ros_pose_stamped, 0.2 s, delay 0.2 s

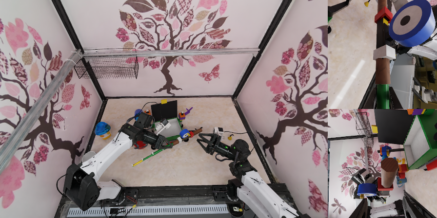R 220 -138 227, 55 84 -2, -5 1 -100, 54. L 185 31 229, -15 -84 -51, -59 -34 73, 15. Camera -125 60 888, 64 -1 -77, -3 -100 -1
right_pose: {position: {x: 0.2205, y: -0.1376, z: 0.2273}, orientation: {x: -0.678, y: 0.220, z: -0.185, w: 0.676}}
right_gripper: {position: 0.0539}
left_pose: {position: {x: 0.1848, y: 0.0305, z: 0.2288}, orientation: {x: 0.814, y: -0.309, z: 0.092, w: 0.484}}
left_gripper: {position: 0.0149}

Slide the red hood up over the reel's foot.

right_pose: {position: {x: 0.2329, y: -0.1187, z: 0.2274}, orientation: {x: -0.675, y: 0.222, z: -0.183, w: 0.679}}
right_gripper: {position: 0.0463}
left_pose: {position: {x: 0.1848, y: 0.0305, z: 0.2289}, orientation: {x: 0.814, y: -0.309, z: 0.093, w: 0.484}}
left_gripper: {position: 0.0000}
